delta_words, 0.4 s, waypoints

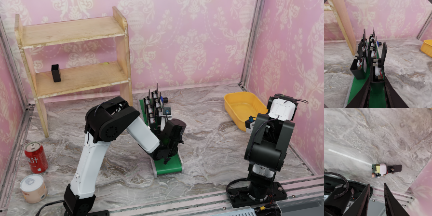R 387 770 791, -2 99 13, 83 -6 56, 31. L 18 759 932, -6 25 97, 100 -2 6, 28. Camera 852, 0 58 81, 100 0 0

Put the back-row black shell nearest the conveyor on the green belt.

R right 3 down 12 away 2 tipaway 1 ccw 1 tipleft 1 L left 9 down 16 away 3 ccw 2 tipleft 2 close 6
